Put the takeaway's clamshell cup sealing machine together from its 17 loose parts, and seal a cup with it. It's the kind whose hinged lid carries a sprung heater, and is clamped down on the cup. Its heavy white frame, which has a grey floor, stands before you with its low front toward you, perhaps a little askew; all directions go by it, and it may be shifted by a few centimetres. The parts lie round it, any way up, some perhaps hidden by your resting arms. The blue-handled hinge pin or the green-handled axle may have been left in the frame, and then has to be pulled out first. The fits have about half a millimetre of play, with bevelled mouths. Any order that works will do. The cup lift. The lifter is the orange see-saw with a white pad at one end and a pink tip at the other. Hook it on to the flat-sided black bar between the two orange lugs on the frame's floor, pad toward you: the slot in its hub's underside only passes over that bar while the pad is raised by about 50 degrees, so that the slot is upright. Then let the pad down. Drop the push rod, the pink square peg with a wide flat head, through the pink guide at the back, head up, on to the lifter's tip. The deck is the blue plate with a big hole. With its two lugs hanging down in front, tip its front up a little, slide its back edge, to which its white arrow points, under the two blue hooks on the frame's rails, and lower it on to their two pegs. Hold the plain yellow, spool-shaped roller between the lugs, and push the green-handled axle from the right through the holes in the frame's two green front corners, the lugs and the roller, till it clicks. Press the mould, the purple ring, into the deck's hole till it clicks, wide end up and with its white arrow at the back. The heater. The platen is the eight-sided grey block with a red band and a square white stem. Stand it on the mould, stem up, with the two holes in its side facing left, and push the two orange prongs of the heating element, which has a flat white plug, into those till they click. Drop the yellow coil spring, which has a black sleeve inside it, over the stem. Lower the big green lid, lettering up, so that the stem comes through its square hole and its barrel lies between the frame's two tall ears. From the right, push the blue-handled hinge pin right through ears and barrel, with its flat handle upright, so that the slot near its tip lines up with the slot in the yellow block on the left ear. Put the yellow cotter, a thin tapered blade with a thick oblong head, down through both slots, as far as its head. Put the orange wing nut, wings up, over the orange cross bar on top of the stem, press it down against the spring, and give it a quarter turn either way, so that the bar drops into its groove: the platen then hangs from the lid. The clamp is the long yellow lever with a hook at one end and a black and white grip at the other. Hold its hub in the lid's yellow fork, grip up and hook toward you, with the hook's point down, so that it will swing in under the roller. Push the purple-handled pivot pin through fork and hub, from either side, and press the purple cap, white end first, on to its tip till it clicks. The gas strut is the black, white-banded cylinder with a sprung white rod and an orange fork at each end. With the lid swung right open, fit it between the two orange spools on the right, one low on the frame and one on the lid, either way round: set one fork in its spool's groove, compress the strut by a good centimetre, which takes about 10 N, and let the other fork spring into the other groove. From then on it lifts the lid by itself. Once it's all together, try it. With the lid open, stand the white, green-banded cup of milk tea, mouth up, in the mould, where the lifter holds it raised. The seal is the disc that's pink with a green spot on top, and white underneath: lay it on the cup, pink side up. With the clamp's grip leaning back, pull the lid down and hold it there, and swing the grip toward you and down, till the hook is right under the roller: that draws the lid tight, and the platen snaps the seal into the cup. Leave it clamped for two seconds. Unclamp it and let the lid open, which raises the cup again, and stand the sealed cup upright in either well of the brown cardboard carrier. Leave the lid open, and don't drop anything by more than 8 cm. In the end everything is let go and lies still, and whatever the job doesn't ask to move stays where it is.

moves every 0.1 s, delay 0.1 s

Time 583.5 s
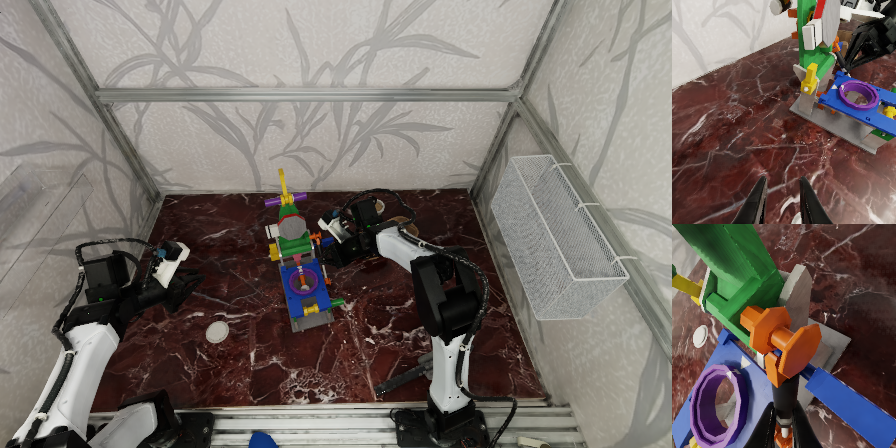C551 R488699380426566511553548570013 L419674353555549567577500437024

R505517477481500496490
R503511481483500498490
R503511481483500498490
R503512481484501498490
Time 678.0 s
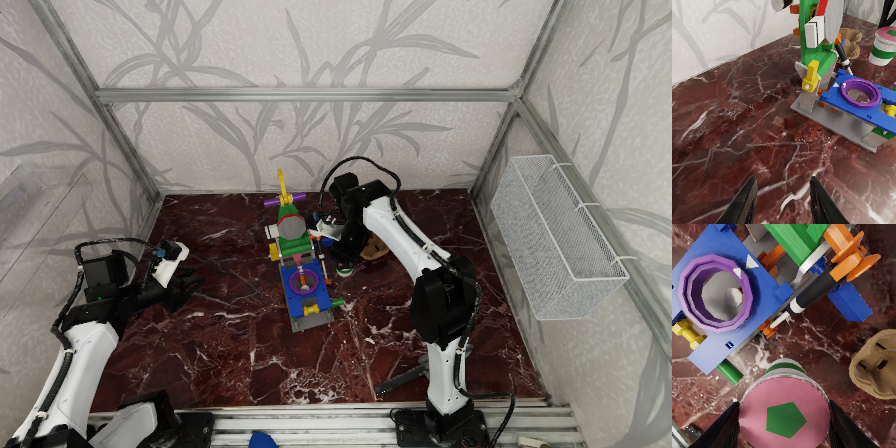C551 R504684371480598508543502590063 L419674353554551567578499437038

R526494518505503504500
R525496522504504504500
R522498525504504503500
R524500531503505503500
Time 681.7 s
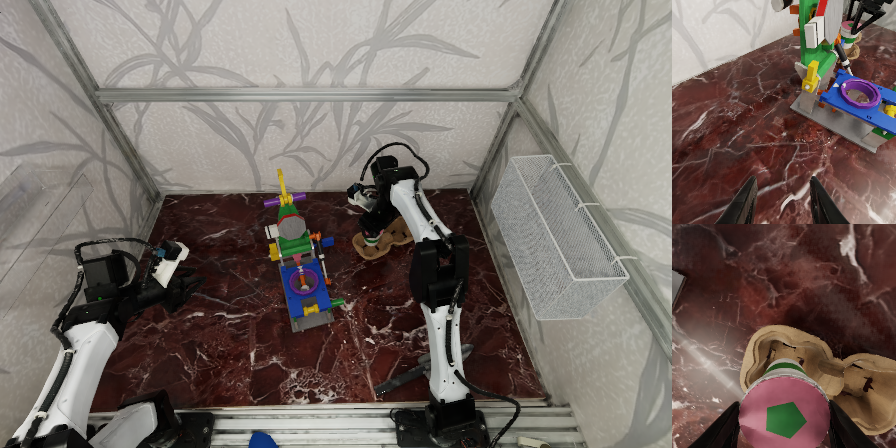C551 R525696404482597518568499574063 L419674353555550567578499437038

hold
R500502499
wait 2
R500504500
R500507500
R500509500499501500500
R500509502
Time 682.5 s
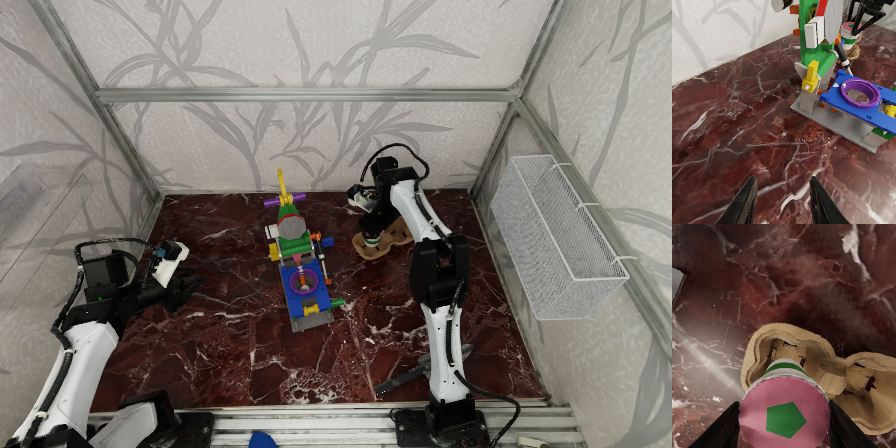C551 R525696404482597518568499574063 L419674353555550567578499437038

R500508503
R500509504501502501500
R500510504
R500508505
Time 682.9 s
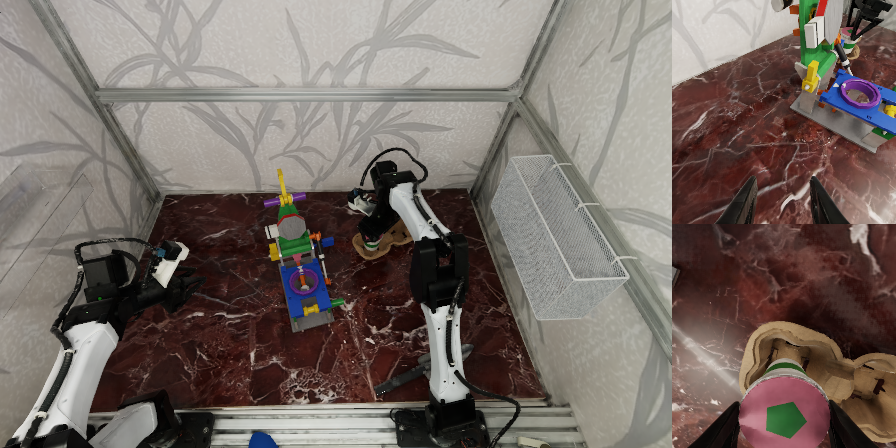C551 R525700403482597516568500573063 L419674353555550567578499437038

R500507505502502501500
R500506505502502501500
R500506505502502501500
R501505505502502501500
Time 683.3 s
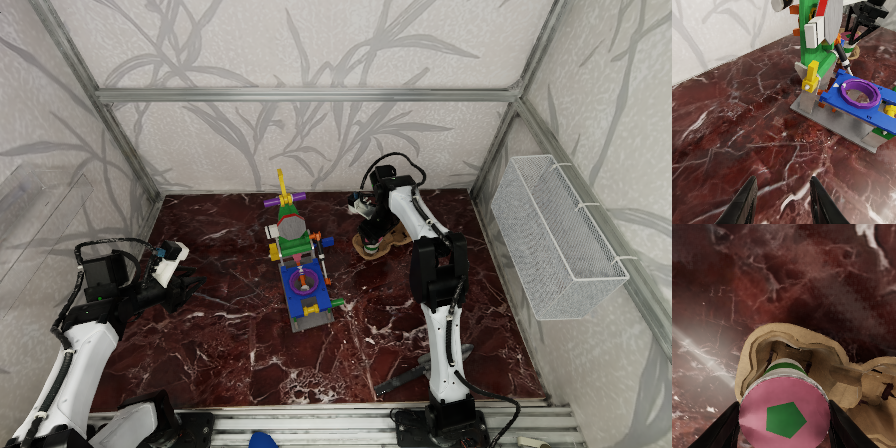C551 R525704403482597516569501572063 L419674353555550567578499437038

R501506505502502501500
R501506504
R500506504
R500504504
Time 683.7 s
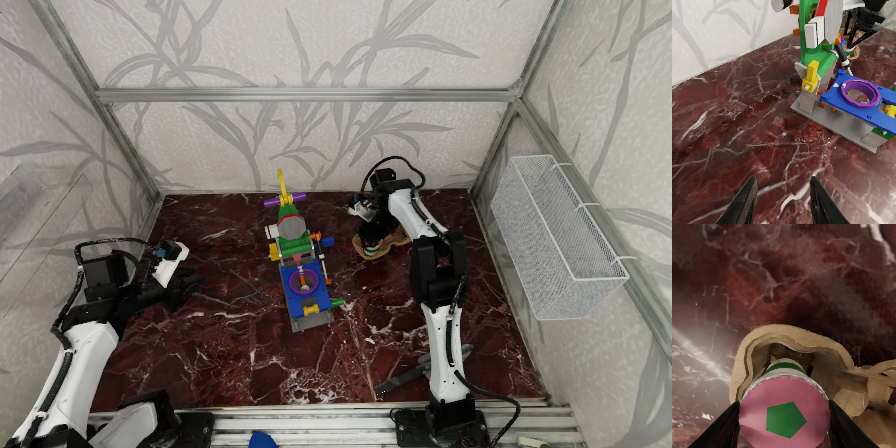C551 R525706403482597516570501571063 L419674353555550567578499437038

R500503505
R500504505
R500505505
R500506504
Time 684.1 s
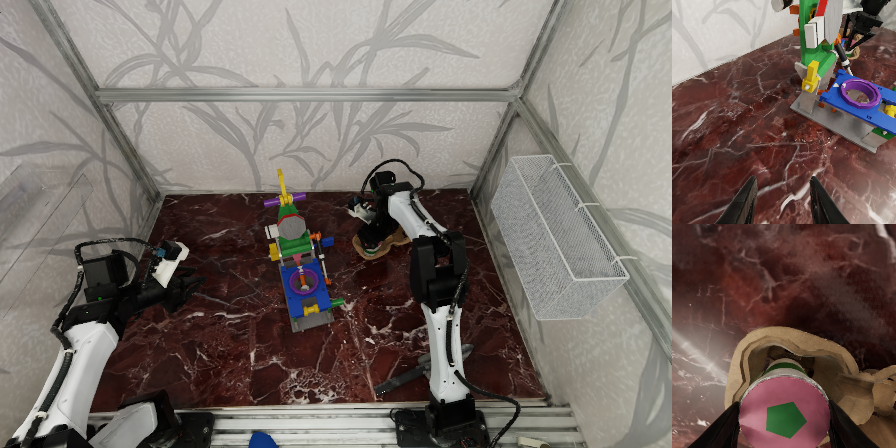C551 R525709403482597516570501571063 L419674353555550567578499437038

R500507504
R500508504
R500508504
R500500500500500500500
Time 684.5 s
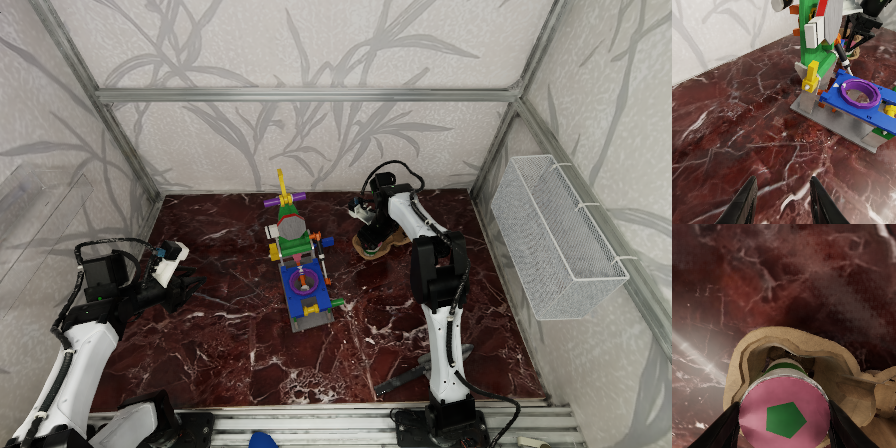C551 R525709403482597517570500571063 L419674353555550567578499437038

hold
hold
hold
R500500500500500500516
R500500500500500500516
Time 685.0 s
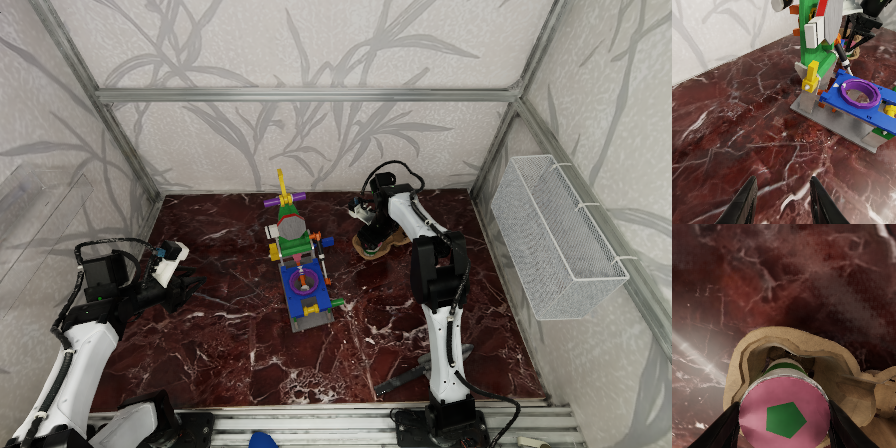C551 R525709403482597517570500571063 L419674353555550567578499437038

R500500500500500500511
hold
R502492498
R503484497
R505476495
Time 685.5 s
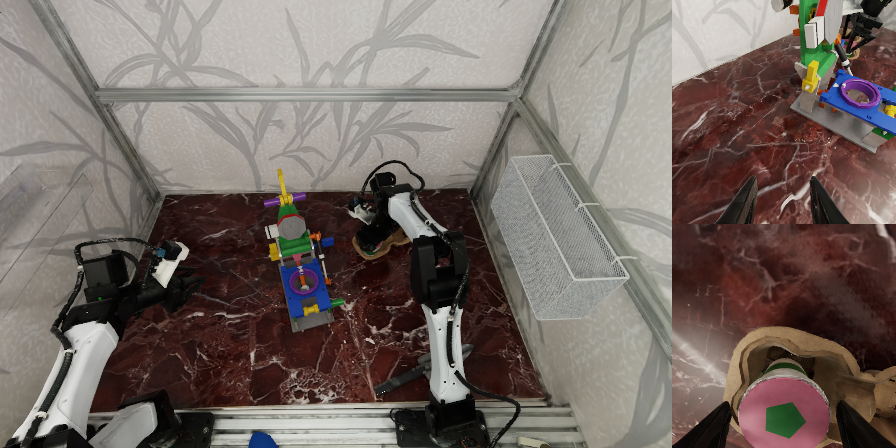C551 R525709403482597517570500571078 L419674353555550567578499437038

R506471495
R508467493
R509467489
R511467483
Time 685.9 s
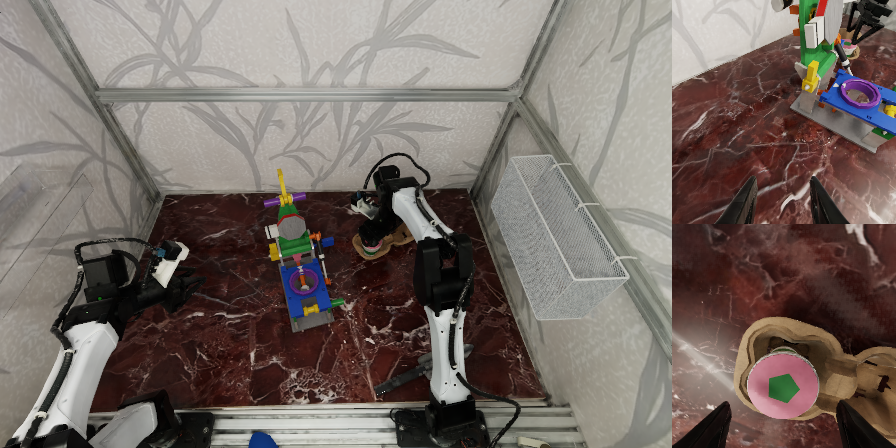C551 R527701402482597519571500570078 L419674353555550567578499437038

R512467480
R512466479
R512467478
R508479484498498500500
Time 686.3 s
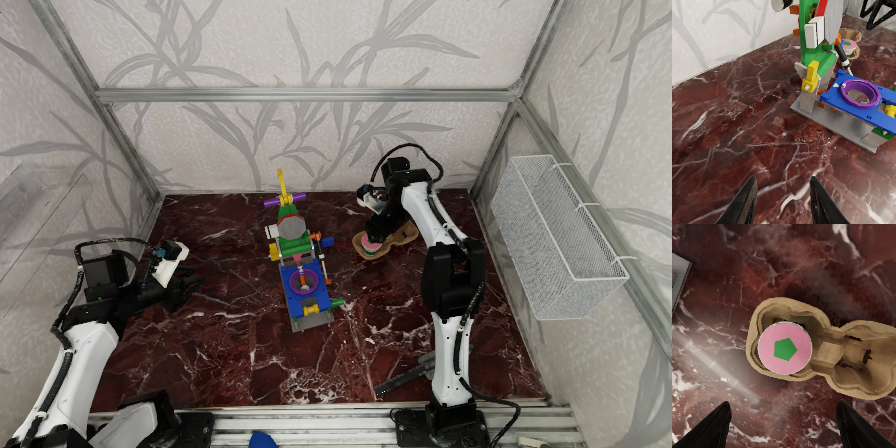C551 R531690397482596520572499570078 L419674353555550567578499437038

R504490490497498500500
R501498495497498500500
R500502497498498500500
R500503498
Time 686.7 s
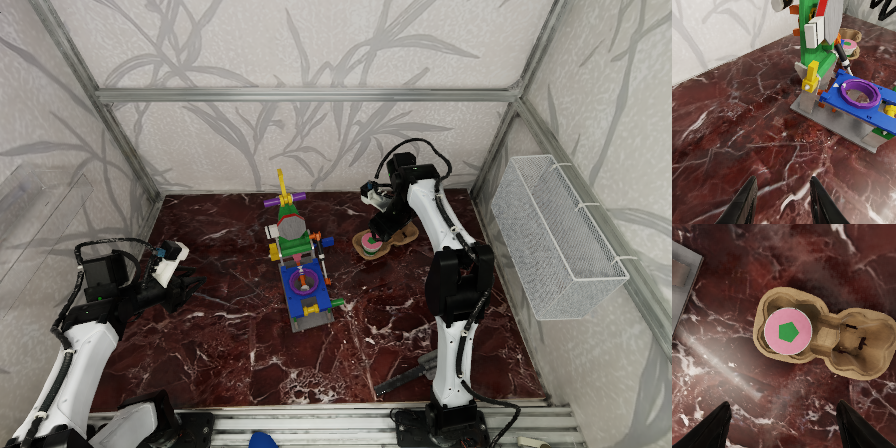C551 R532685394482597519572499570078 L419674353555550567578499437038

R500503499
R500503499
R500503499
R500503500
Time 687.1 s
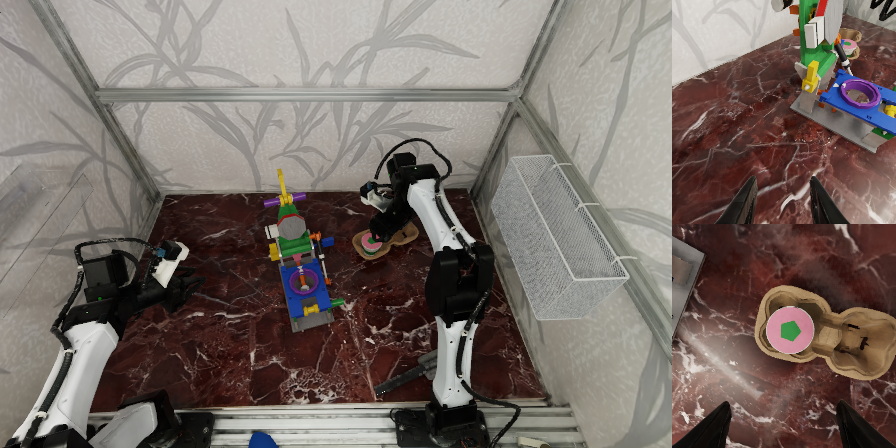C551 R532685394482597518571500571078 L419674353555550567578499437038

R500503501
R500503501
R500503501
R500503501
R500503501
R500503501
R500502501
R500502501
R500502501
hold
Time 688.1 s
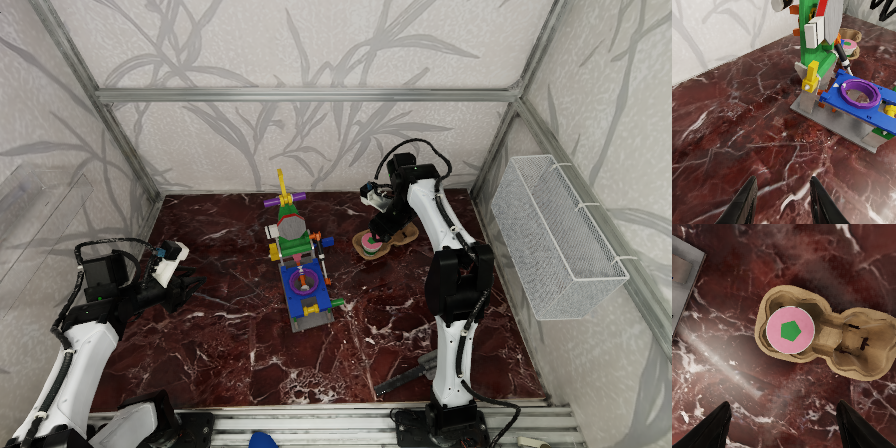C551 R532685394482597518570500571078 L419674353555550567578499437038

hold
hold
hold
hold
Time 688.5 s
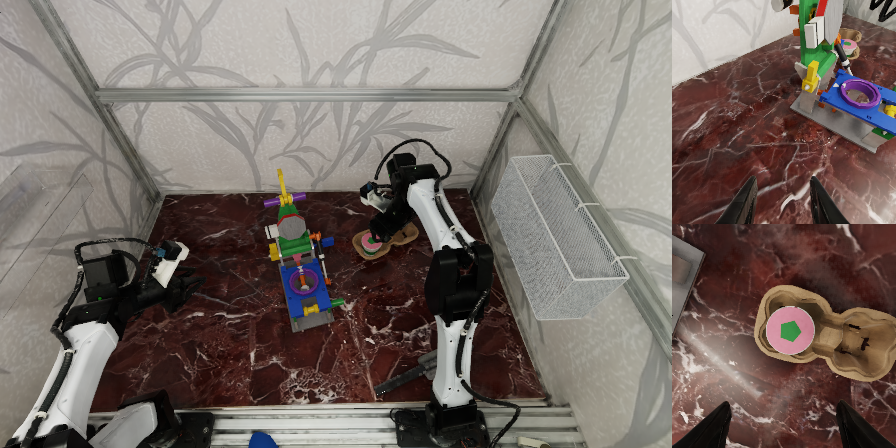C551 R532686394482597518570500571078 L419674353555550567578499437038

hold
hold
hold
hold
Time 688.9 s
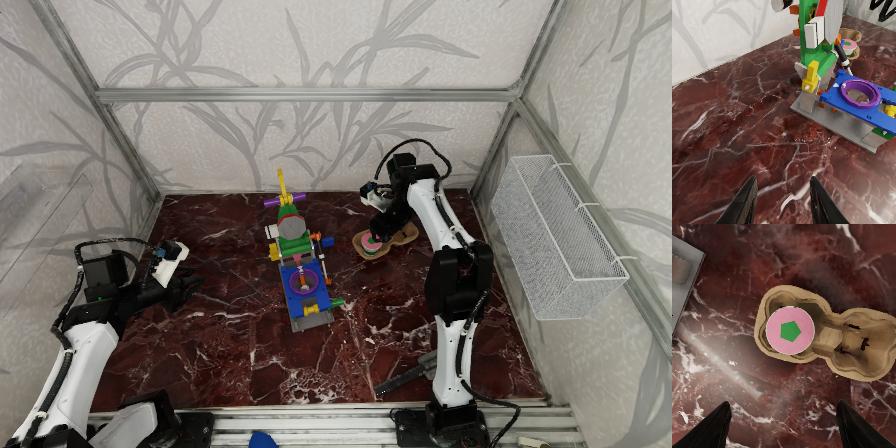C551 R532686394482597518570500571078 L419674353555550567578499437038

hold
hold
hold
hold
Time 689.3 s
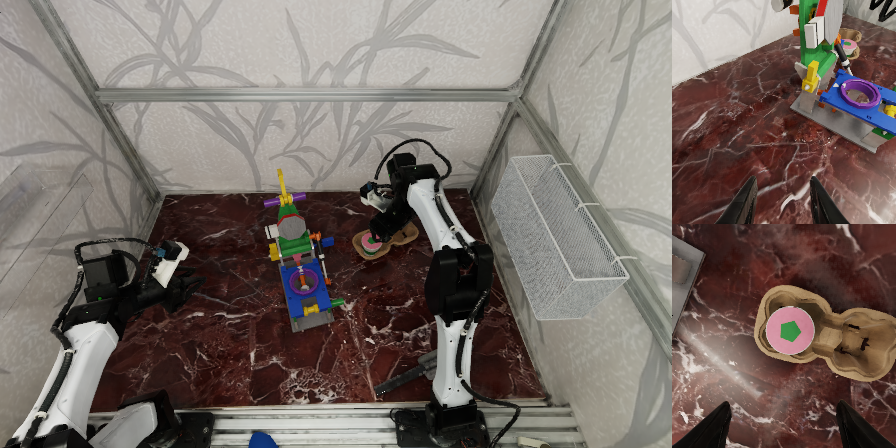C551 R532686394482597518570500571078 L419674353555550567578499437038

done
